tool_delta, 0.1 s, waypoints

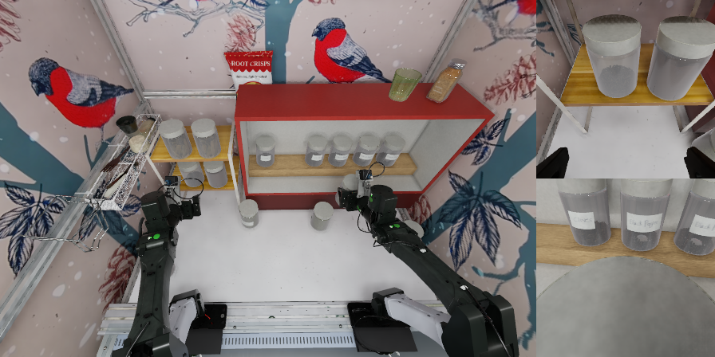R 302 641 492, -13 36 92, 99 0 14, 80. L -291 626 443, -1 44 90, 100 0 1, 92. Camera 883, 0 76 65, 100 0 0

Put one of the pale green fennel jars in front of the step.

R507554510489498503494 L500500500499501500500
